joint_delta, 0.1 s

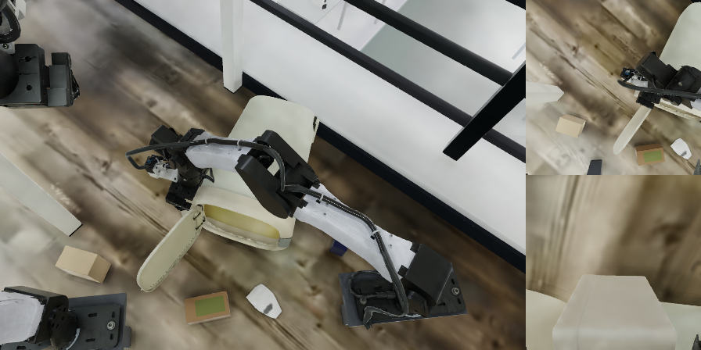R joints 49 178 141 -45 -6 -17, 343 121 166, 1 18 -98, 92 -39 -6, 92. L joints -17 77 99 -85 -6 -13, 268 249 688, 48 -2 -88, -3 -100 1, 92. Camera -75 1 1088, 44 -9 -89, -10 -99 5

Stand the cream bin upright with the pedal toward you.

R502516505518502512500
